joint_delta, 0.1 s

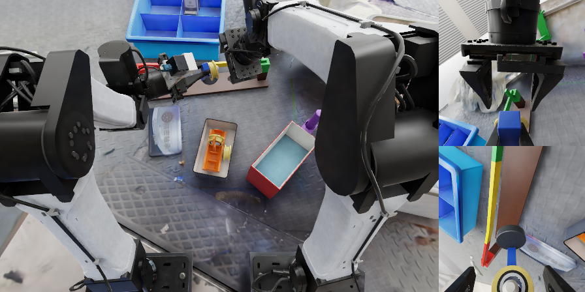R joints 12 116 88 -34 -16 83, 472 -20 198, 39 36 -85, -82 -28 -50, 66. L joints 4 117 49 52 67 43, 432 39 225, 43 -89 -10, -81 -33 -49, 16. Camera 56 4 659, 39 0 -92, -1 -100 0

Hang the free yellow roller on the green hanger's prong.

R499505499501503509501 L500500500500500500484
